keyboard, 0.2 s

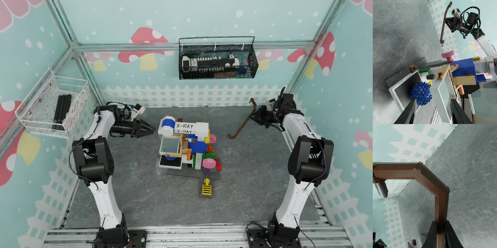R 343 733 654, -50 64 59, 61 74 -28, 12. L -155 683 522, 94 32 9, 33 -87 -36, 47. Camera 892, 0 77 63, 100 0 0

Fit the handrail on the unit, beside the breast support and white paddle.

R> a21 r15 w4 i7 q5 l2 x12
